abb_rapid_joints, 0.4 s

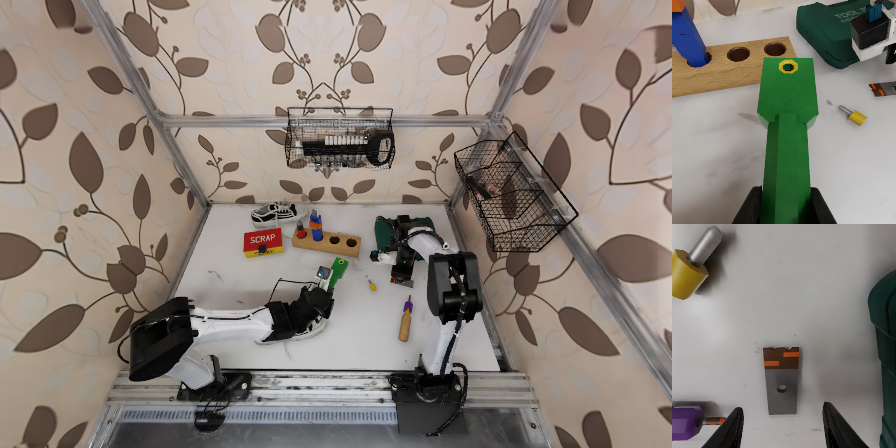R joints 5 111 78 -58 2 -67, 349 -275 53, 0 -3 -100, 95 -30 1, 54. L joints -64 90 44 6 -31 -24, 254 -16 122, 75 -36 -55, -43 -90 1, 28. Camera -123 -57 912, 63 1 -77, 1 -100 -1
T_ROB_R: MoveAbsJ [5.4,110.6,78.1,-57.8,2.4,-66.7], vmax, fine, tool0;
T_ROB_R: g_MoveTo 54.2;
T_ROB_L: MoveAbsJ [-64.4,89.5,43.6,5.7,-31.5,-23.5], vmax, fine, tool0;
T_ROB_L: g_MoveTo 27.9;

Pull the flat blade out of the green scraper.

T_ROB_R: MoveAbsJ [2.5,107.5,78.8,-61.2,1.4,-69.4], vmax, fine, tool0;
T_ROB_R: g_MoveTo 54.5;
T_ROB_L: MoveAbsJ [-64.4,89.6,43.6,5.7,-31.5,-23.5], vmax, fine, tool0;
T_ROB_L: g_MoveTo 0.0;
